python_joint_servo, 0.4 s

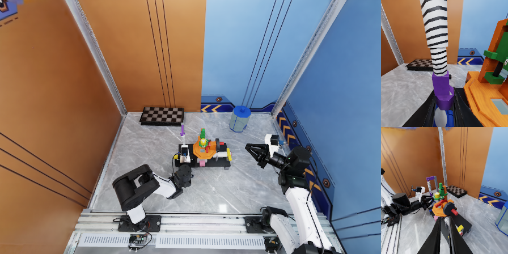R joints -12 47 32 11 -69 2, 254 -199 297, 55 83 -3, 83 -55 -9, 13. L joints -55 98 27 70 -57 0, 323 91 166, 100 3 0, 3 -100 -1, 28. Camera -131 52 897, 64 1 -77, 1 -100 -1
right.servo_j([-0.217, 0.823, 0.559, 0.198, -1.205, 0.043])
right.gripper.move(0.013)
left.servo_j([-0.966, 1.712, 0.479, 1.216, -0.989, -0.006])
left.gripper.move(0.028)

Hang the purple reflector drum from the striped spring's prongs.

right.gripper.move(0.012)
left.servo_j([-0.967, 1.680, 0.451, 1.213, -0.991, -0.010])
left.gripper.move(0.000)
